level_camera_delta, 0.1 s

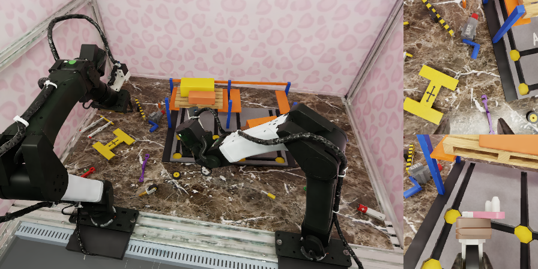R -26 635 575, -19 50 84, 97 0 22, 17. L -246 527 592, 21 86 47, 96 -8 -27, 44. Camera 746, 0 74 67, 100 0 0

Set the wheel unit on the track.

R505520504485492479483 L466511482493490509501
